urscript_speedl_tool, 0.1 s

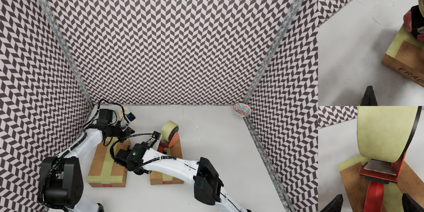R -18 690 379, 36 57 74, 89 1 -45, 80. L -154 701 486, 62 67 42, 56 1 -83, 0. Camera 856, -1 72 70, 100 1 0

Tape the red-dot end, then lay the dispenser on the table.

speedl(in_tool([-0.058, -0.008, 0.082, 0.01, 0.01, -0.01]), a=5) # right
rq_move(37) # right
speedl(in_tool([0.000, 0.000, 0.000, 0.00, 0.00, 0.00]), a=5) # left
rq_move(253) # left
